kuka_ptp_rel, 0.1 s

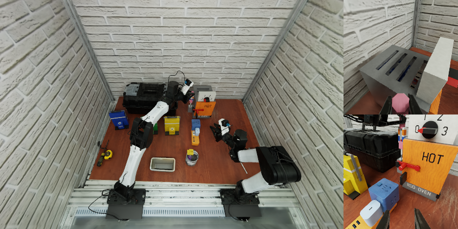R joints 3 89 20 60 -29 -6, 372 -204 146, 83 53 -15, 54 -84 1, 29. L joints -26 139 127 -5 31 9, 576 -73 240, 51 -82 -25, -85 -53 0, 18. Camera -117 68 885, 62 0 -78, 0 -100 1

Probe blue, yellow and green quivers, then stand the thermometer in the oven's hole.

R: GRIP(29.4)
L: PTP_REL {A1 0.00, A2 0.01, A3 -0.60, A4 0.76, A5 0.01, A6 0.00}
L: GRIP(5.0)
